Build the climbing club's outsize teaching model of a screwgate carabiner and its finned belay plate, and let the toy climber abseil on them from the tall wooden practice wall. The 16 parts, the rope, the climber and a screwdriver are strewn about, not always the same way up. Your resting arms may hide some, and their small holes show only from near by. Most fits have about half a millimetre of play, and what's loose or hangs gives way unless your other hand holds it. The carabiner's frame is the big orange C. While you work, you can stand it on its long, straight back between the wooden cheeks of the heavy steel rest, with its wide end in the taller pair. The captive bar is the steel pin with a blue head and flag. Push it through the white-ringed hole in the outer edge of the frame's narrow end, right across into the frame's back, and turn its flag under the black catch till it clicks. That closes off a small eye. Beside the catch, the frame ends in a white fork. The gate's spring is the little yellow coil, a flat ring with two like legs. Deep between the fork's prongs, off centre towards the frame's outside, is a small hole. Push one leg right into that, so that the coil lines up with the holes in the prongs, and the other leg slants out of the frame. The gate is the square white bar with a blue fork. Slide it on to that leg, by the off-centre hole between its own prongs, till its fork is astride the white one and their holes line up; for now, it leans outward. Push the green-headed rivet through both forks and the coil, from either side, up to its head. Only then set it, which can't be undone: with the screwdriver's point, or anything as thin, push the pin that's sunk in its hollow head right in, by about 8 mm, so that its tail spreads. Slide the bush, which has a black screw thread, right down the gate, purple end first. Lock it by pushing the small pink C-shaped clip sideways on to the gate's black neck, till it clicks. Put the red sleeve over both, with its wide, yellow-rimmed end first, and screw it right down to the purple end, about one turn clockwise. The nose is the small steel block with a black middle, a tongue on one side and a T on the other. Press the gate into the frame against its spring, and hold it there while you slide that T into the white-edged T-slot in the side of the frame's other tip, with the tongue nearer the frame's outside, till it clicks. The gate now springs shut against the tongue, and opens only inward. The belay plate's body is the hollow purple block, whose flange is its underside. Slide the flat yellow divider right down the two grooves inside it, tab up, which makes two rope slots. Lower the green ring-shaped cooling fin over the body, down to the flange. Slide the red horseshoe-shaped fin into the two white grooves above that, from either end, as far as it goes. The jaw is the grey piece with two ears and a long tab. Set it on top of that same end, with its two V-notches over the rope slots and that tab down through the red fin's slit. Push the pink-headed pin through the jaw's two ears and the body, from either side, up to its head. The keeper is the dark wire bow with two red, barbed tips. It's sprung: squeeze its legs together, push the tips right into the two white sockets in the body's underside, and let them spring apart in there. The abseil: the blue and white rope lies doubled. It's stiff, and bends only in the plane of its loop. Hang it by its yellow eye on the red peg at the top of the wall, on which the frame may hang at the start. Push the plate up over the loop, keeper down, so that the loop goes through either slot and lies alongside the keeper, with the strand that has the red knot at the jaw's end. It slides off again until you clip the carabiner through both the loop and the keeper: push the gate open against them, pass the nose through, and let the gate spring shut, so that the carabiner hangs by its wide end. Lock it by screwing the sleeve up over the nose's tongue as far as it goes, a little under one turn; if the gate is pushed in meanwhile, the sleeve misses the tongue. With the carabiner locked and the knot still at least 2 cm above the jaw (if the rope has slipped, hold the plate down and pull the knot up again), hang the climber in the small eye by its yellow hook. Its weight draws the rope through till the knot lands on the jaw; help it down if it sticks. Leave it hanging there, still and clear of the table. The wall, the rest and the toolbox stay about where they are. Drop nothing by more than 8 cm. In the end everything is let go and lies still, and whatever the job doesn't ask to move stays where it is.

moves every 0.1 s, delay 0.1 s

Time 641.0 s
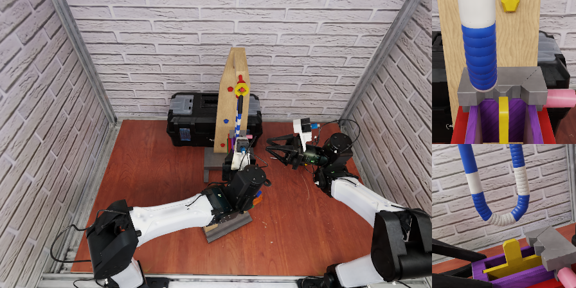C551 R540644369403494525524519595036 L519651369503516599600500497042

hold
L501496501
L501493501499499500490
L501490502499498501490
L500489501499497501490
L499495500499497501490
L498500500
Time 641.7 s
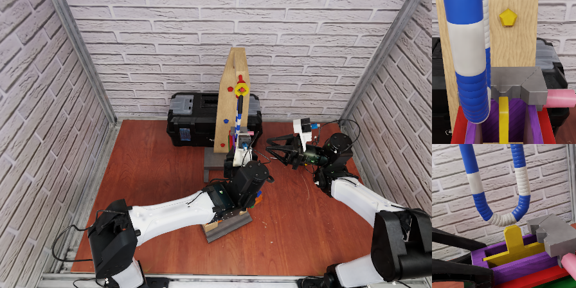C551 R540644369403494525523519595036 L520647369502515599600499498042

L498504500
L498503500
L498502500
L498501500
hold
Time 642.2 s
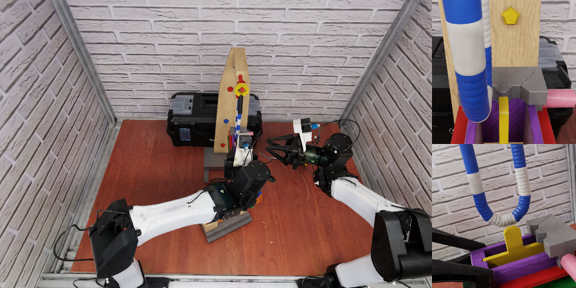C551 R540644369403494525523519595036 L519648369501516599600500499042

hold
hold
hold
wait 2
L500493500
L499488500
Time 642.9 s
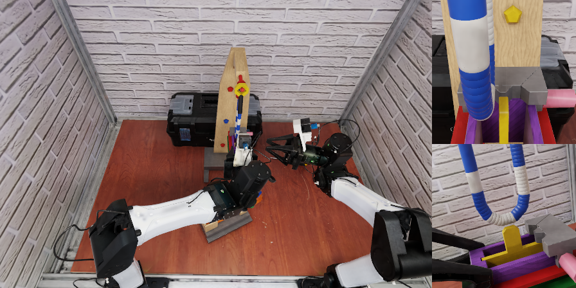C551 R540644369403494525523519595036 L519648369500517599600501500042

L499482500
L499480500
L498477499500500502490
L498475499
L497474499
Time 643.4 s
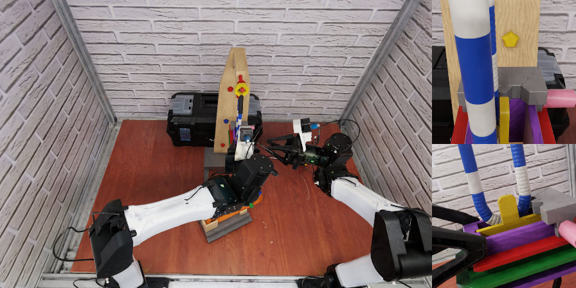C551 R540644369403494525523519595036 L520640370500516599600499500042

L497473498
L497484498499500503490
L498494498499501503490
L499504499498501504490
L500505499499501504490
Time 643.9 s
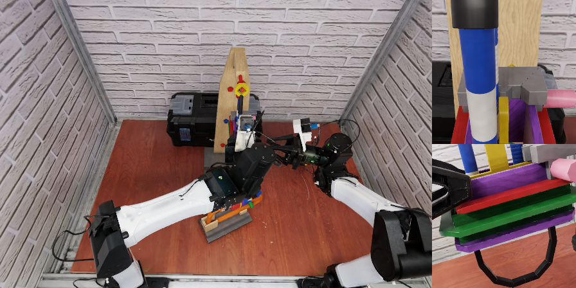C551 R540644369403494525523519595036 L519631370500515599600498500042

L500504499499501503490
L500503499
L500503499
L500503499
L501502499
L501502499
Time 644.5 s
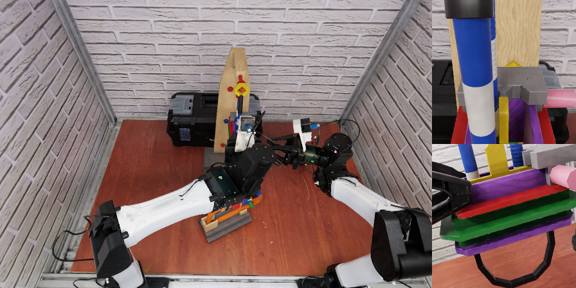C551 R540644369403494525523519595036 L519631369500516599600500500042

L500502499
L500502499
L500502500
hold
hold
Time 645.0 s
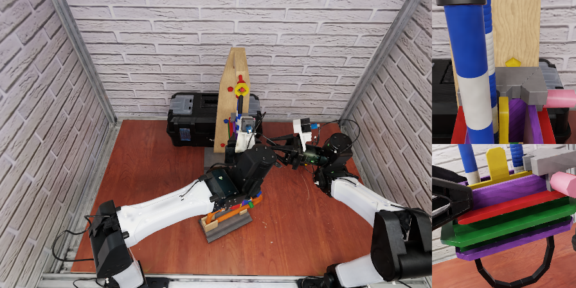C551 R540644369403494525523519595036 L519632369500516599600502500042

hold
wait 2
L499489500
L498479500
L498469500
L498461501502500497490
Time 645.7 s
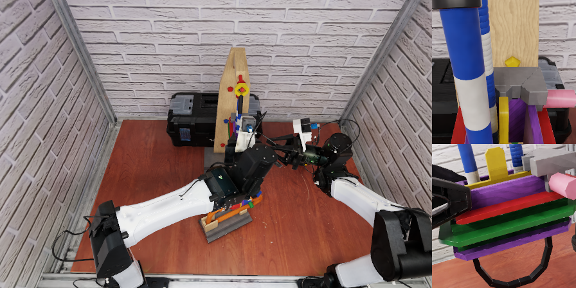C551 R540644369403494525524519595036 L519630369500517599600503499042

L498463501
L499469502
L501482503
L503494503
L504505504498500504490
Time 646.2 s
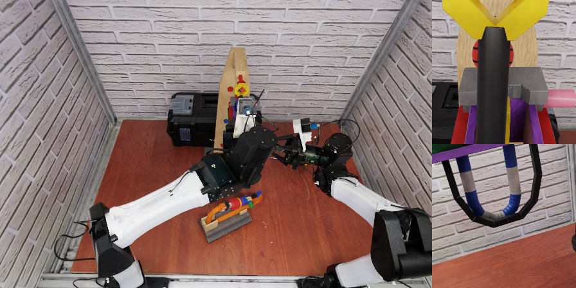C551 R540644369403494525524519595036 L518615369501514599600497499042

L504506504499500503490
L504503504
L503501504
L503501503
L503500502
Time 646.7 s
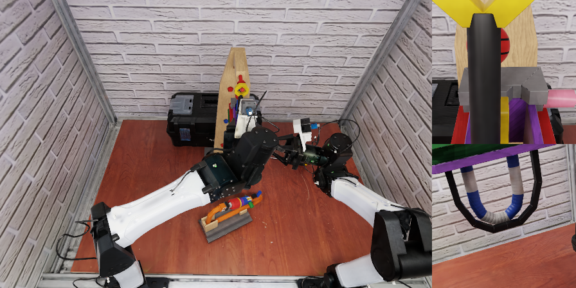C551 R540644369403494525524519595036 L518617369501515599600501499042

L501497501
L499495500
L499495500
L500497500
L500497500
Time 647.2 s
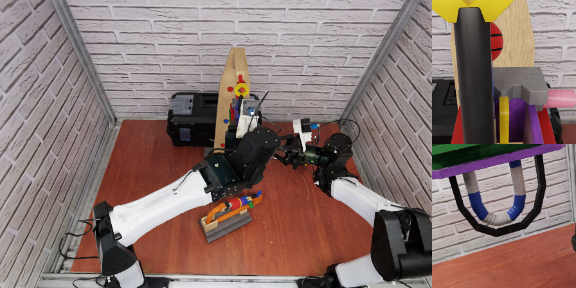C551 R540644369403494525524519595036 L519618369501516599600501498042

L500498500
L499498500
hold
hold
hold
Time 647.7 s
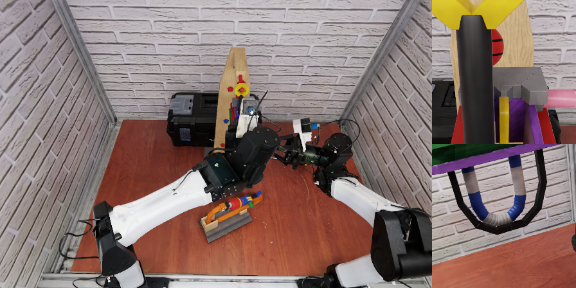C551 R540644369403494525524519595036 L519617369502515599600500498042

R502512498501503494500
R503524495503507489500
R504534492504509483500
R504535488506509479500
R504535489506506475500
R504539488505503473500
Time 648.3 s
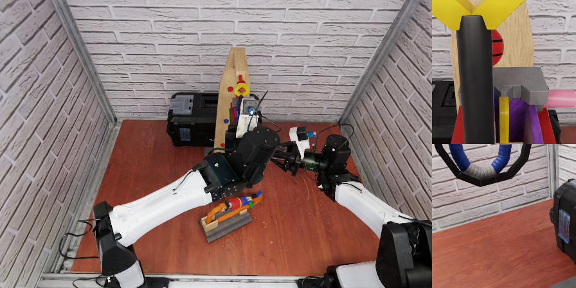C551 R542653368406508534535512593036 L519617369502515599600500498042

R502538487504498472500
R501532486505495472500
R501527485505491472500
R501527485504489472500
R501529485502487473500
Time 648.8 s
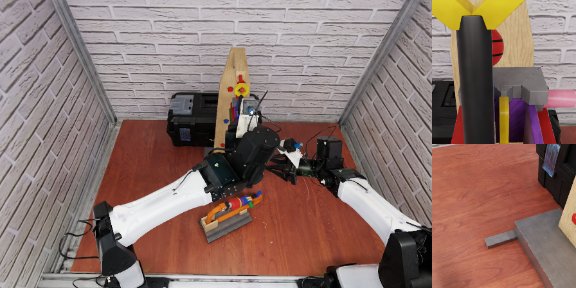C551 R543666366414536536537496593036 L519617369502515599600500498042

R501531483500485475500
R501528483499483477500
R501524483499481479500
R501519484499481481500
R500517483499481483500
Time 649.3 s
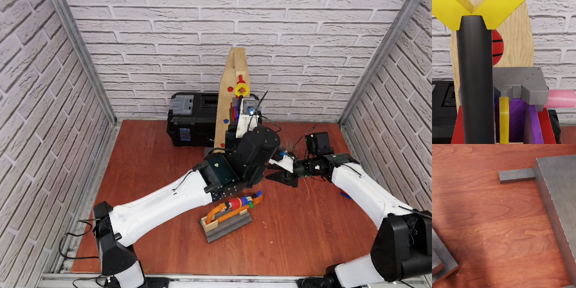C551 R545678364425561523519487597036 L519617369502515599600500498042

R500514483498482486500
R500512484498483488500
R499510485497483490500
R499508486497484491500
R498507487497484492500
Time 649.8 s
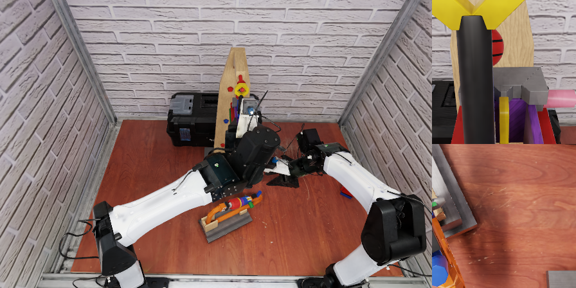C551 R546685362434575510499486599036 L519617369502515599600500498042

R498507486496484493500
R498507486496484494500
R498506486495484494500
R498506485495484494500
R498505486494483495500
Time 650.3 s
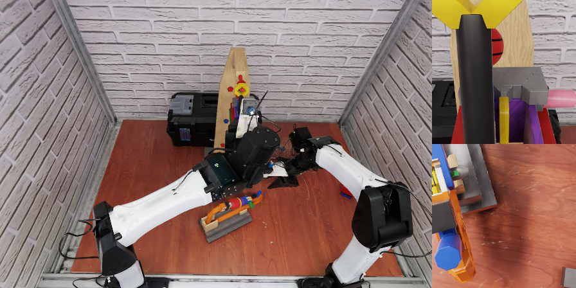C551 R547690361442581498481489598036 L519617369502515599600500498042

R497502486495487497500
R498501486494488497500
R498501485494488497500
R497500486494489498500
R497502486494488498500
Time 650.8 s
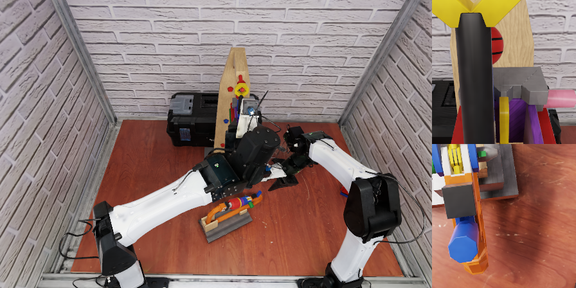C551 R547693360448585488467493594036 L519617369501515599600501498042

R498502485493487498500
R497500486493489498500
R497498486494492499500
R497496486494495500500
R496494487495496501500
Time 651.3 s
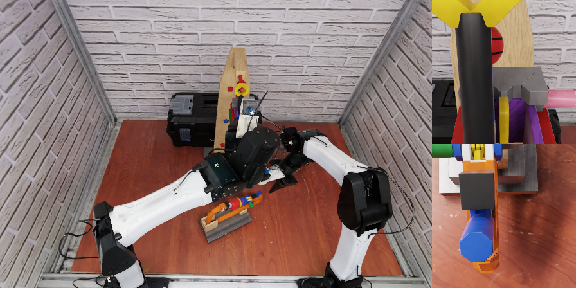C551 R547696359453586481458497591036 L519617369501515599600501498042

R496494488495497501500
R495494489495498501500
R495494489495498501500
R496495490495498501500
R497496493496499501500
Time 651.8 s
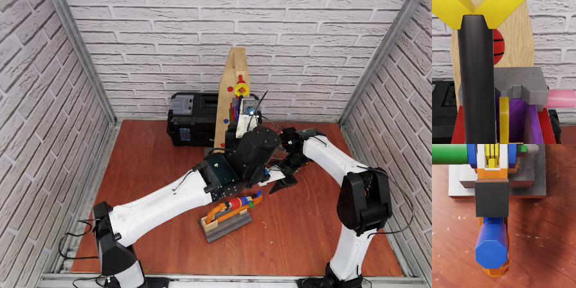C551 R547695358454586479456498590036 L519617369501515599600500498042

R498498495497500501500
R498498497
R498499499
R498499500
hold
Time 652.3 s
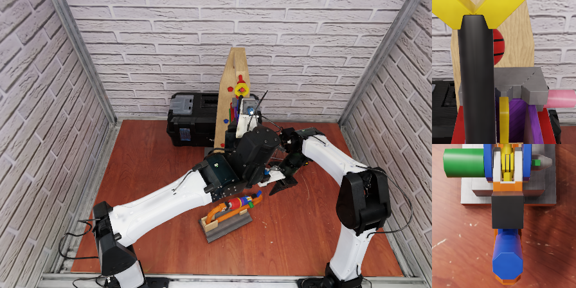C551 R547694356454585476455501589036 L519617369501515599600500498042

hold
hold
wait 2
R494510499
R489518496501500501500
R486524494
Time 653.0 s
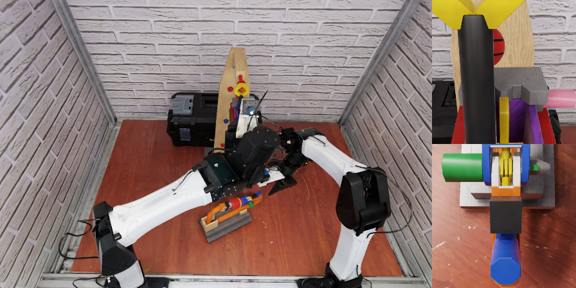C551 R546695356453585476455500589036 L519617369501515599600500498042

R490519496
R491515501503502501500
R493514502503503501500
R493515500
R494511500
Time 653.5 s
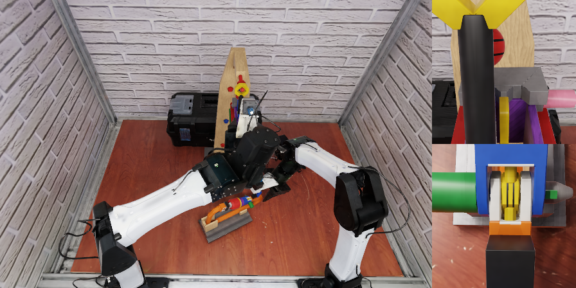C551 R542702353453585475454501589036 L519617369501515599600500498042

R495508501
R495508500
R496509499
R495510498
R496509499
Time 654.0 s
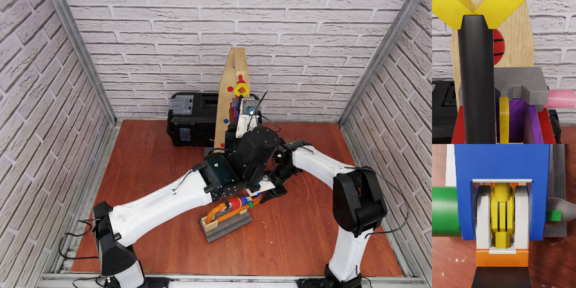C551 R540705353453585476455500589036 L519617369501515599600500498042

R498507499
R499505500
R500504500
R501504499
R501504499
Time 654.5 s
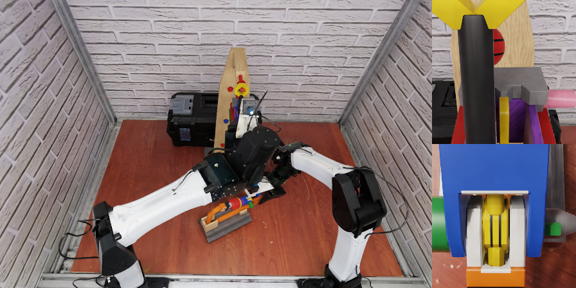C551 R539706353452585477455499589036 L519617369501515599600500498042

R501503499
hold
hold
R500500500500500500464
R500500500500500500464
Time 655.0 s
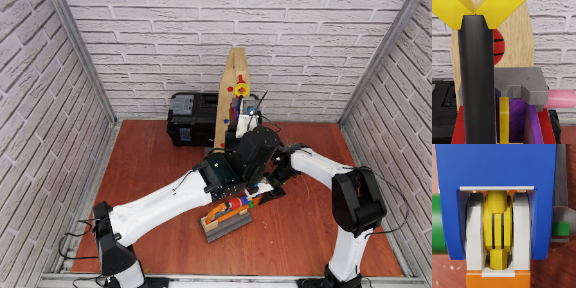C551 R539707353452585477456499590025 L519617369501515599600500498042

R500500500500500500485
R500499501501499500485
R500499501501499500485
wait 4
R509496506 L495500500500500508490
R519492511 L489500501500500515490
R527487514 L484500501500500521490
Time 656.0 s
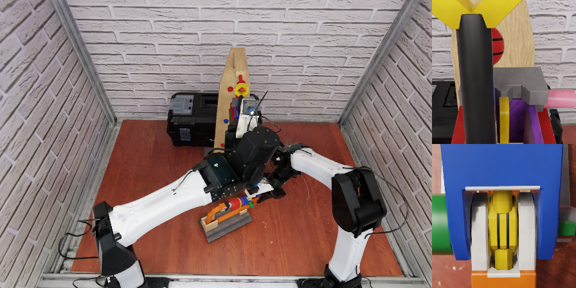C551 R539707353453585477456500590016 L518617369501515599600504498042

R531482516499499501490 L481497500500499524490
R524470512498499504490 L481495499500499526490
R515460507496499507490 L481494499500499527490
R498453505496501511490 L480496500500499528490
R485450500494503514490 L480496500500499528490
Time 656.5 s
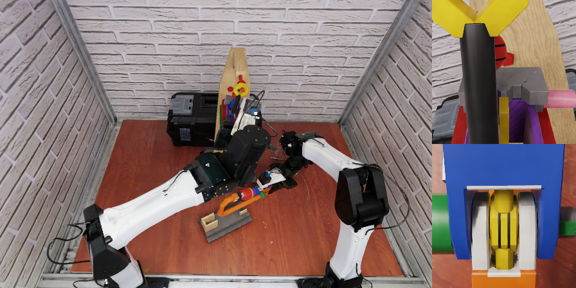C551 R549699360453585479455497589016 L512616369498515599595531498042

R483464492491503513490 L486497500500499521490
R471475491491505513490 L489495500500499518490
R461483493492507513490 L490494500500499516490
R450484497494510513490 L488493500500498517490
R458486499495509512490 L490494500500498513490
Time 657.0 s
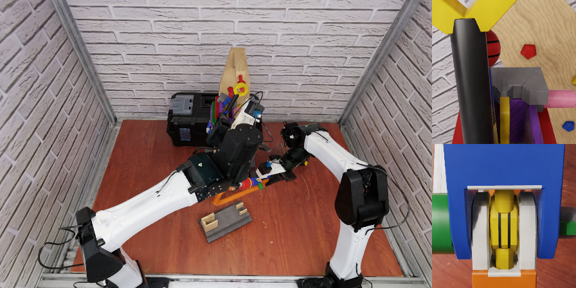C551 R543691362444581480458494591016 L508615370495514599585553497042

R459484502495510513490 L489493499501498514490
R457480504496511515490 L489493499500499515490
R450478505497511517490 L488492499500499516490
R458479502497508515490 L491493500501498512490
R457474503497507517490 L491493500501498513490
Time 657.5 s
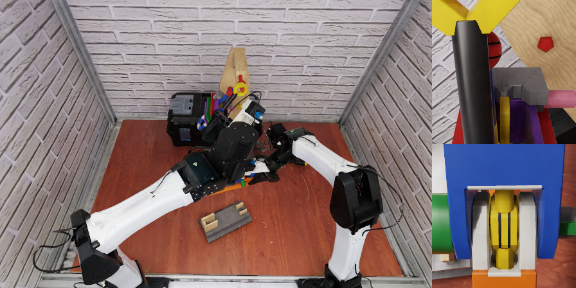C551 R528691362436575483467494594016 L504613370492513599574567497042

R456471505497508518490 L492492500501499514490
R450469505497508520490 L491491500501499515490
R458472502498506517490 L492491500501499511490
R457469502497505518490 L492491500501499512490
R456466505497505520490 L493490501501499513490
